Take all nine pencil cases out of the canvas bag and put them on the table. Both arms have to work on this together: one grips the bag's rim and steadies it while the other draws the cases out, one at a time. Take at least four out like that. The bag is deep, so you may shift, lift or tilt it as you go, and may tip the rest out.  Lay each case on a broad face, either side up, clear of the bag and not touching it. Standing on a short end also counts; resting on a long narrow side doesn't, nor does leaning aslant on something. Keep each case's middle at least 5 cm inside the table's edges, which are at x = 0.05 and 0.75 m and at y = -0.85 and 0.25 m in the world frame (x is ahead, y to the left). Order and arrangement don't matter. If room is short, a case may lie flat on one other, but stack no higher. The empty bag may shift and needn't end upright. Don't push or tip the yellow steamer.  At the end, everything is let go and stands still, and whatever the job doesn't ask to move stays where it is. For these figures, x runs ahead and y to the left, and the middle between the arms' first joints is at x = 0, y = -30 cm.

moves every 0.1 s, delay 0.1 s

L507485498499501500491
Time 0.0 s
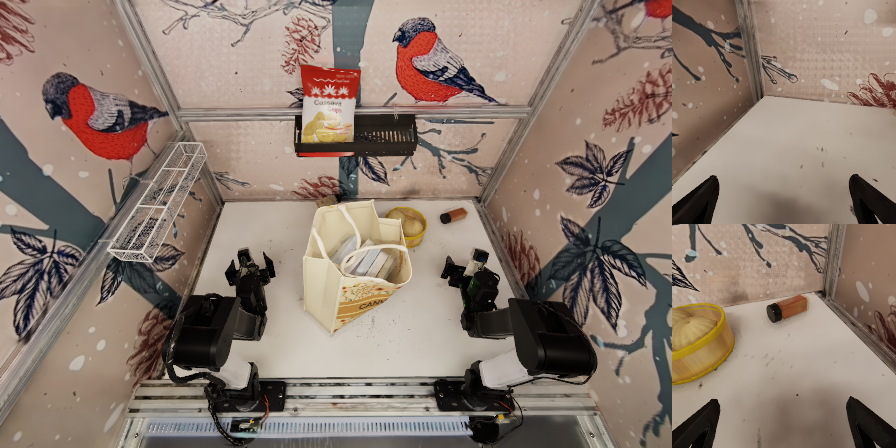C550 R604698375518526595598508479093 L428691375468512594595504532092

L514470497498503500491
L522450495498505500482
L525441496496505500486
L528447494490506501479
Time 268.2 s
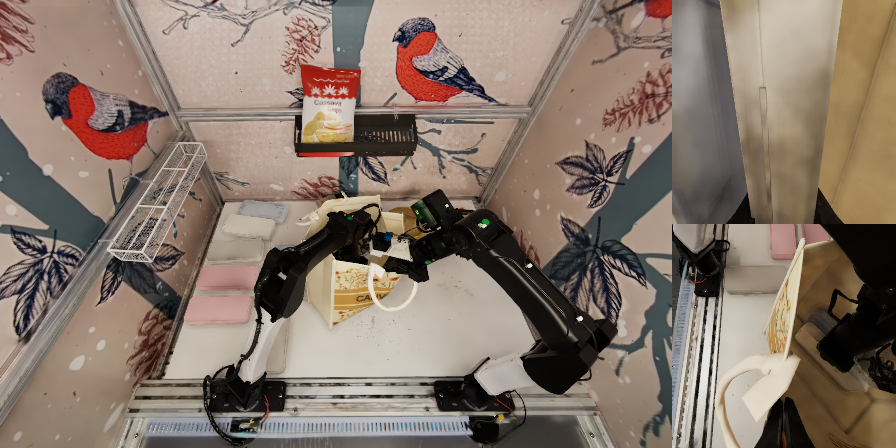C550 R528649336436577504503497600004 L513706366513599494566487426027

L501494501
L501495501
L501496501
L501497501
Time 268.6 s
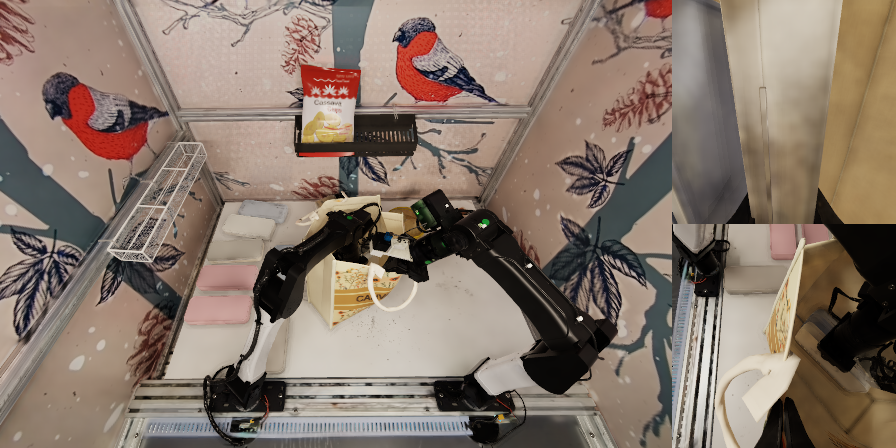C550 R528649336436577504503497600004 L513705366513599494566487426027

L501497501
L501497501
L501497501
L501497501
L501497501
L501497501
L501497501
L501498501
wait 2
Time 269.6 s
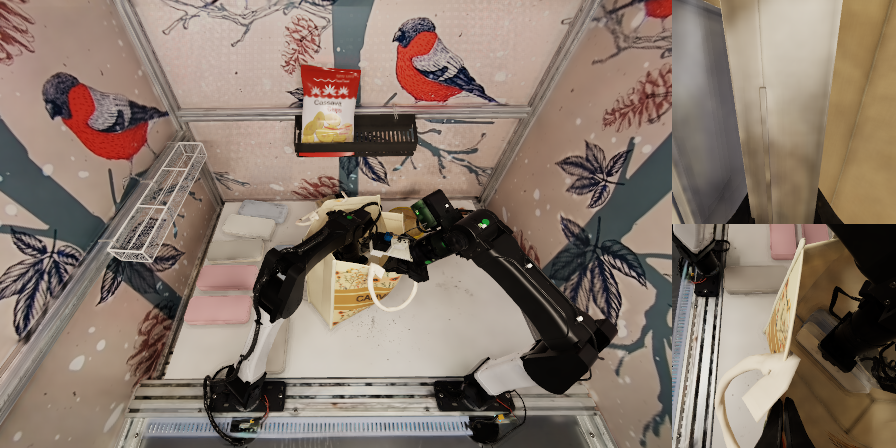C550 R528649336436577504503497600004 L513704366513599495566488426027

hold
L497486500501500498500
L494473500501499496500
L492456503502497492500
L493445506502495490500
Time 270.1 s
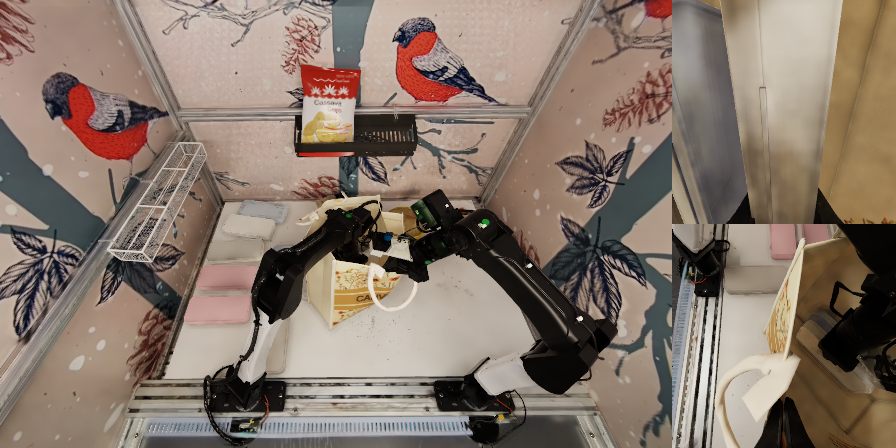C550 R528649336436577504503497600004 L513700366515599496566488426027

L495443505502491488500
L497447502500487488500
L500454494498484490500
L502456492498482490500
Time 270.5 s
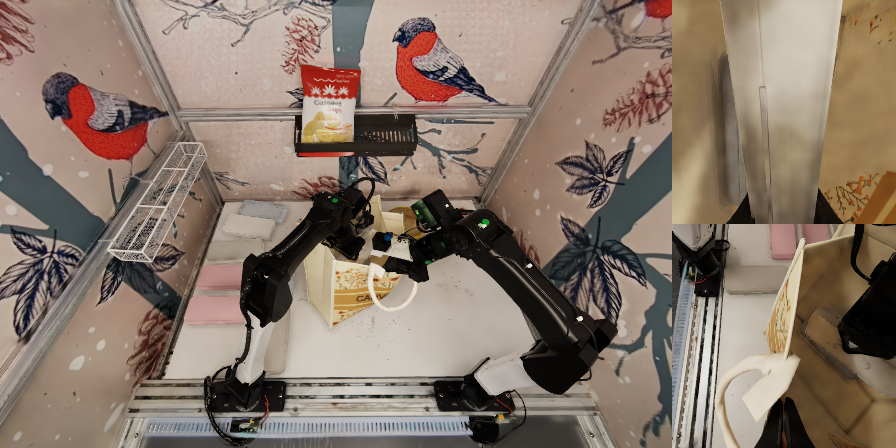C550 R528649336436577504503497600004 L512681369526596505570485430027

L502457493499481491500
L500456495501480492500
L500454498504480491500
L500454499506481492500
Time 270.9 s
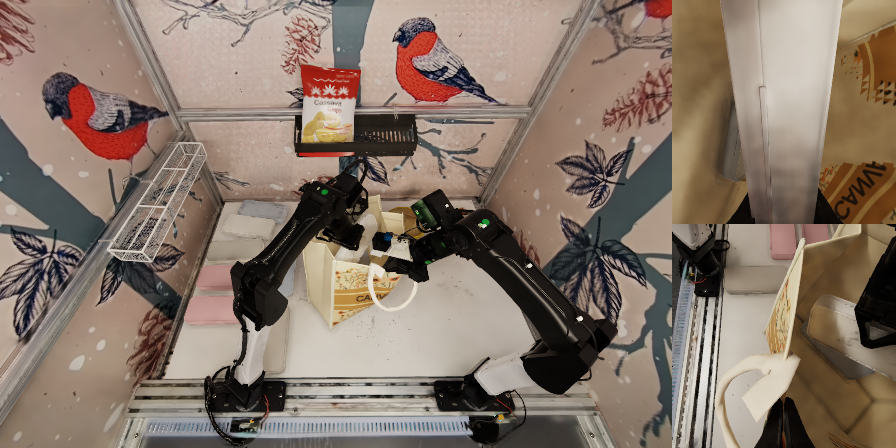C550 R528649336436577504503497600004 L512665367533593513580479443027

L499455498509481491500
L500455499513481491500
L500457500515481490500
L503458506517482489500
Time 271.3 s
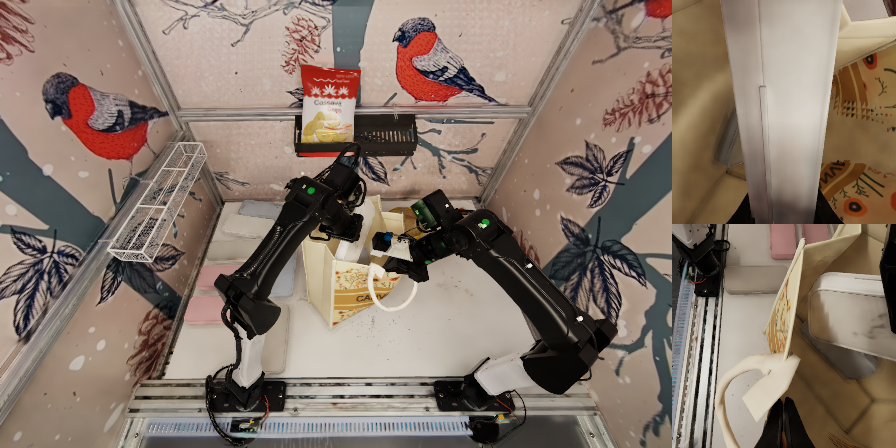C550 R528649336436577504503497600004 L511649364538588528586477455027

L504458518518482487500
L504458527519481487500
L498456534519480487500
L492451535521480486500
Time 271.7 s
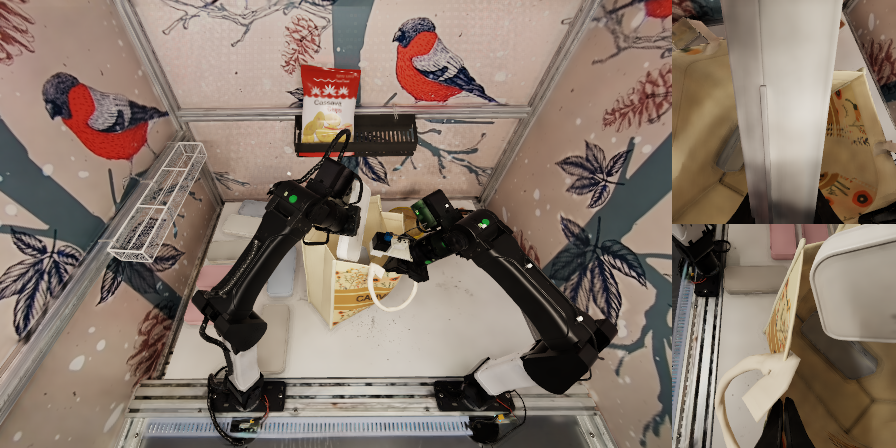C550 R528649336436577504503497600004 L510637362542579545589474463027

L476444532522479485500
L462440528523479485500
L456448521519480486500
L456460518515482488500
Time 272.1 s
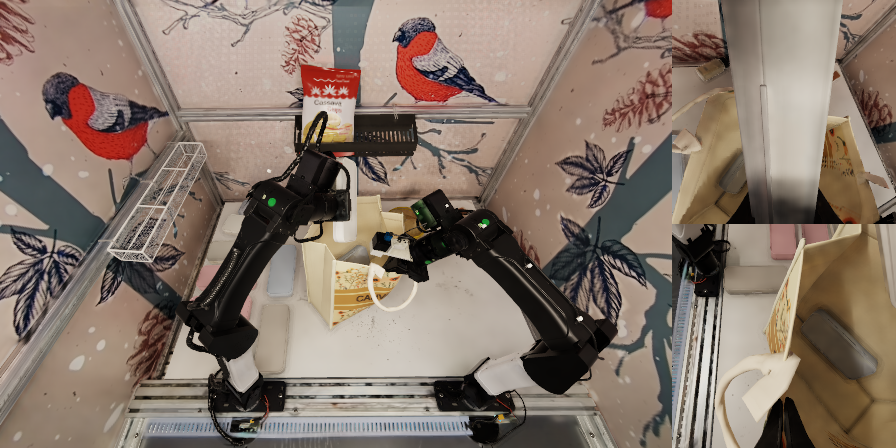C550 R528649336436577504503497600004 L502621367540564566592468475027

L463472515512484489500
L477484517508488492500
L477487515506489492500
L473486512505489491500
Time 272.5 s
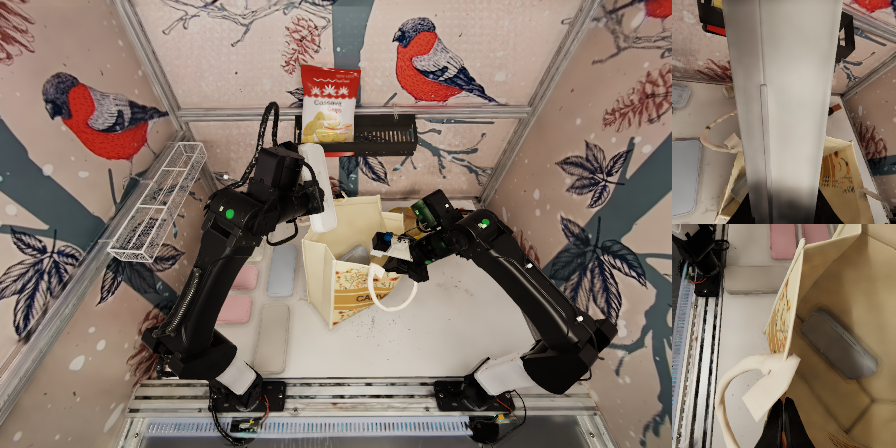C550 R528649336436577504503497600004 L488612366535554576591462485027

L465486508505488490500
L473486506505491491500
L474488503503492490500
L474493503501492490500
